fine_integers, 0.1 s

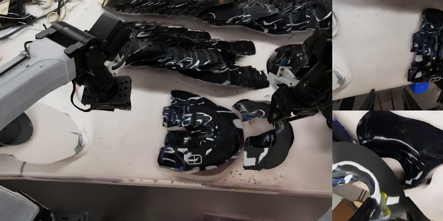R 315 -258 88, -26 24 -94, 27 -91 -30, 50. L 280 144 133, 2 -20 -98, 3 -98 20, 40. Camera 18 13 723, 41 3 -91, 11 -99 2
31506,-25787,8791,-28098,-4480,3190,4995,28049,14426,13323,29356,497,258,4000

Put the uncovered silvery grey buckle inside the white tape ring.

32451,-26140,9541,-27942,-4556,2533,4694,28037,14441,13311,29363,514,235,4011
